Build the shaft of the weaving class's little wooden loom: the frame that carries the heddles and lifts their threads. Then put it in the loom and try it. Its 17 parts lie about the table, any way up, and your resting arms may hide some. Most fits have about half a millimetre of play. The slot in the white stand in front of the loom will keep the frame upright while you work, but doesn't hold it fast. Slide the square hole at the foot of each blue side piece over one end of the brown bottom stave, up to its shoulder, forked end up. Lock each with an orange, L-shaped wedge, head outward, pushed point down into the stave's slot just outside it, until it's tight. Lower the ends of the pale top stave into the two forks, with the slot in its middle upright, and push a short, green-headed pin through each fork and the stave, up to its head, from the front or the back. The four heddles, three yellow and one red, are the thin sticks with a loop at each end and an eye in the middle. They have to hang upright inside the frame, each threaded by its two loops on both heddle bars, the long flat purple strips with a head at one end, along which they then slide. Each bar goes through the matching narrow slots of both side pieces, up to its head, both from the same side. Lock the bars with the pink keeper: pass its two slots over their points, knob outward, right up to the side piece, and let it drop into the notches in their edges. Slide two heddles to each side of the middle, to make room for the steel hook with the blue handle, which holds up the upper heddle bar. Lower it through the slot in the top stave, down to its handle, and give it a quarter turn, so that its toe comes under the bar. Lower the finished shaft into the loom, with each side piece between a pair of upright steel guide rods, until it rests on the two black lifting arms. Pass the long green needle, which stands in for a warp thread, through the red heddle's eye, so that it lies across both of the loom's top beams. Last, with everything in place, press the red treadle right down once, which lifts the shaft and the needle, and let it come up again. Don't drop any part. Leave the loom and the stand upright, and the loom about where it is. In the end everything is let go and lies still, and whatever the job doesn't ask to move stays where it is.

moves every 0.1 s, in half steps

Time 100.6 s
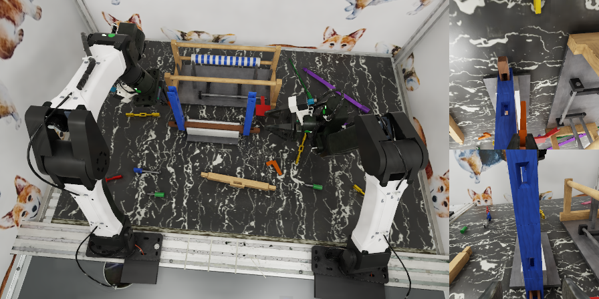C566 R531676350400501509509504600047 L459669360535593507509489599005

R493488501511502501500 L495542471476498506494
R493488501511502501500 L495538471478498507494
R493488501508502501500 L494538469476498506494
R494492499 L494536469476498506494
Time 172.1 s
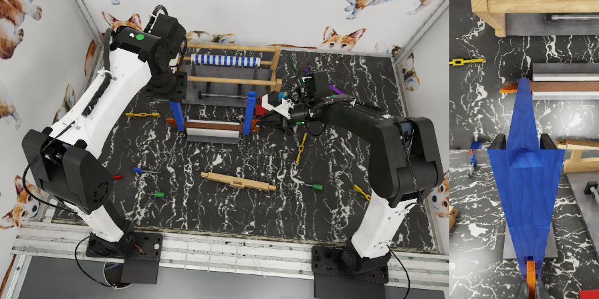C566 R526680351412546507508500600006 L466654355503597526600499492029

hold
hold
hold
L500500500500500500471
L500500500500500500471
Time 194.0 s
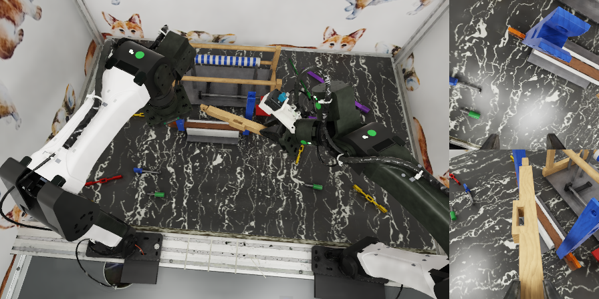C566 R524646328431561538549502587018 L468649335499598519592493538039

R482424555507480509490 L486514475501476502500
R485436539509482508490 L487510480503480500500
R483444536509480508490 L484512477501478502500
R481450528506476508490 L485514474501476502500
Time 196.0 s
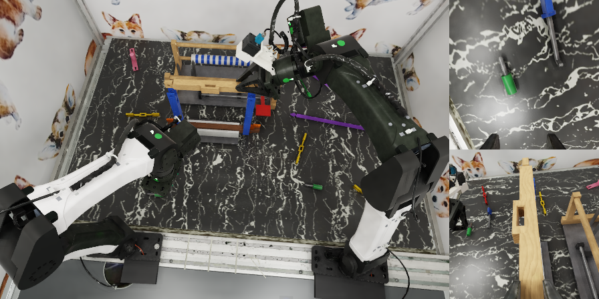C566 R508636351415552506510504599018 L458681303483599503534503594039

R501484504506496508490 L488522484503486500500
R501482504508496507490 L483522485501490502500
R501482504509496508490 L481522482500492503500
R501484504509496508490 L481520482500492503500
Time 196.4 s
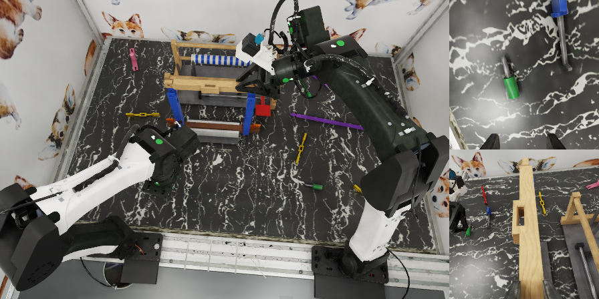C566 R508636351415552506510504599018 L458684302483599503531502595039

R501486504509496508490 L482518484500494503500
R501488504508496507490 L481518482498494504500
R501486502508496507490 L481518482498494504500
R501486502508496507490 L482516484498494504500
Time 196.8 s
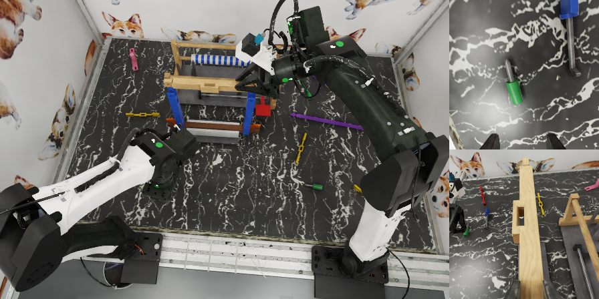C566 R508636352415552507510502600018 L457687301483598503529502596039

R501486502506496508490 L483510485
R503486500506496508490 L486506488
R502486499506496508490 L486504488
R503484498505496506490 L485504487
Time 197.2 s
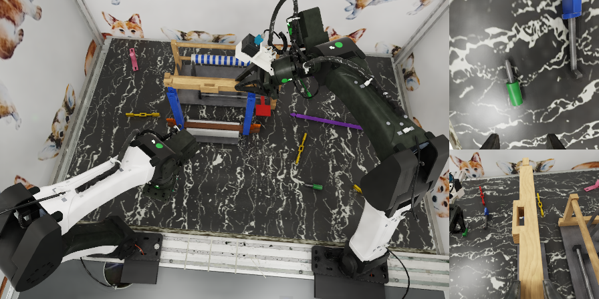C566 R508637352414551507509502600018 L457687301483599503528502596039

R503482498505496506490 L485504487
R504480499506496508490 L483504485
R503480498506496508490 L483504485
R504480499506496508490 L483504485
R503480498505496506490 L483504485
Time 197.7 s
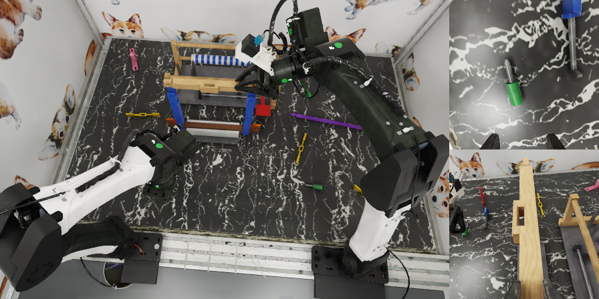C566 R508637352414551507509502600018 L457687301483599503528502596039

R503480498505498506490 L483504485
R504480499505498506490 L486502488
R504480499505498506490 L489500493
R504480499505496506490 L492500493
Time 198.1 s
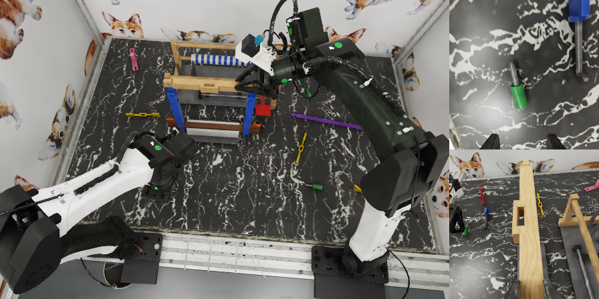C566 R508637352414551507509502600018 L456688300483598503527502596039

R504480499505498506490 L492500493
R504480499505498506490 L492500493
R503480498505498506490 L492500493
R503480498505496506490 L492500493
R504480499505498506490 L494500495
R504480499505498506490 L495498496
R503480498505496506490 L496500498
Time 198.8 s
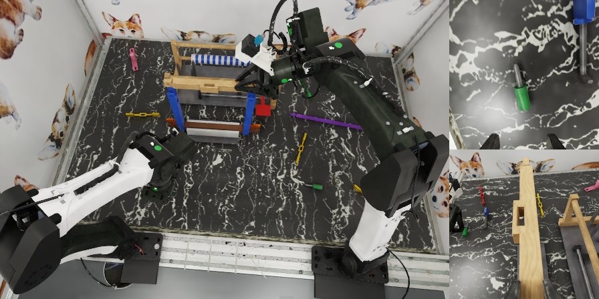C566 R508637352414551507509502600018 L455688299482598502527503596039

R503480498505498506490
R504480499505498506490
R504480499505498506490
R504480499505496506490
R503480498505496506490
R503480498505498506490
R504480499505498506490
R503480498505498506490
R503480498505496506490
R503480498505496506490
R503480498505498506490
R503480498505498506490
R503480498505498506490
R503482498504498505490 L498502501
R502484496504498505490 L496504501497500502500
R501484494505496506490 L495512504
R500486497508496507490 L496522508499502498500
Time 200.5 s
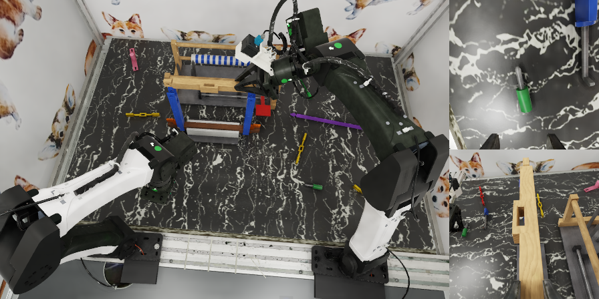C566 R507637352414551507509502600018 L455688299481598501527504596039

R502490496509496508490 L496534508
R503490498509496508490 L497542512
R502482496511496507490 L505532514
R503474498512498509490 L507530515
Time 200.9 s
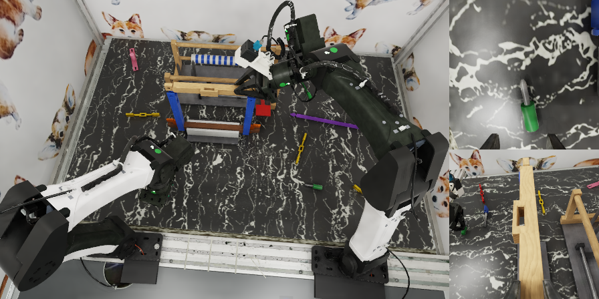C566 R507641352414551506509503600018 L453693298480598500527506596039

R504474499512498509490 L507528515505500496500
R505478496512498509490 L504530512
R508476497511498507490 L504526512
R508480494509498505490 L505522514
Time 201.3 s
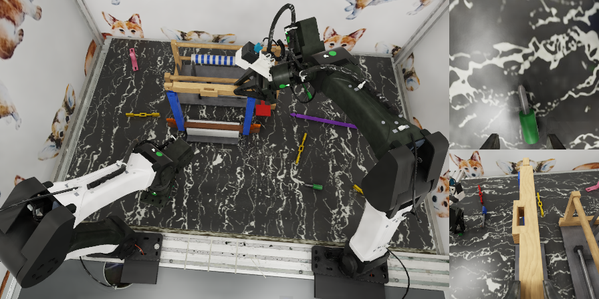C566 R507642353413549507508501600018 L453697298480598500527505596039

R507484492505500504490 L504520512
R508488491 L502522509
R508490491 L502518506
R509488493 L503514508
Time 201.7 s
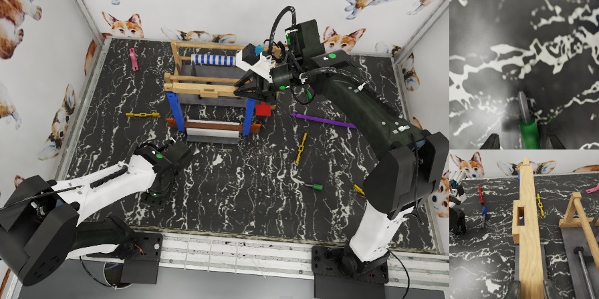C566 R507642352412548507508500600018 L452699298481598501526505596039

R508488494 L505508509
R508488494 L505506509502500499494
R508486494 L503506508502500499494
R508486494 L503506508
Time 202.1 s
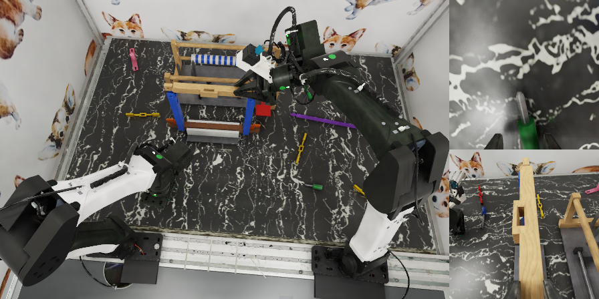C566 R507642353412548507508500600018 L452699298481598501526504596033

R509486493 L503506508
R509486493 L503506508
R508486494 L503506508
R508486494 L502506506500500500494
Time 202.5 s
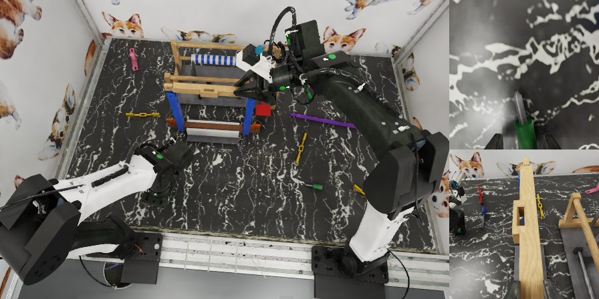C566 R507642352412547507508500600018 L453700299481598501526504596032

R508486494 L501504504500500500494
R509486493
R508486494
R508486494
R508486494
R508486494 L500500500500500500494
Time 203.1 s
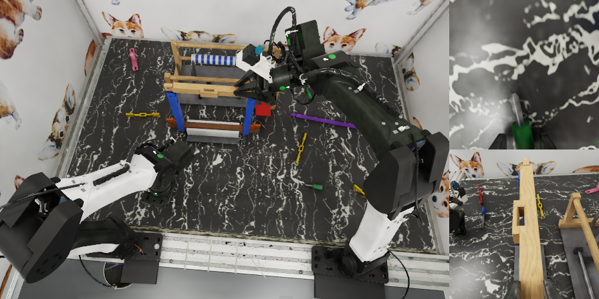C566 R507642352412547507508500600018 L453700299481598501526504596026

R509486493 L500500500500500500494
R508486494
R506488495
R506488498
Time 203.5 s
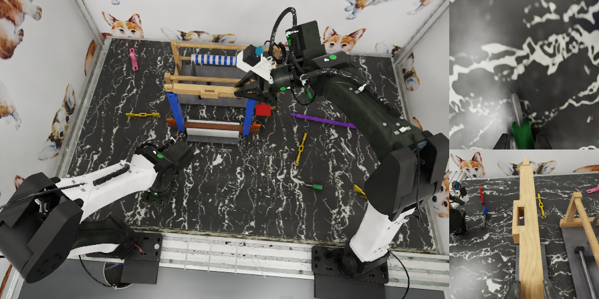C566 R507642352412548507508500600018 L453700299481598501526503596022

R506488498
R506488498 L500500500500500500477
R506488498 L500500500500500500477
R506488498 L500500500500500500488
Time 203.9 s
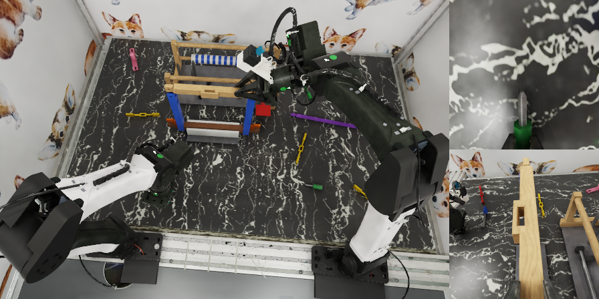C566 R508642352412548507508500600018 L453700299481598502526503596012

R504488499 L500500500500500500488
R503488500 L500500500500500500488
R500494500
hold
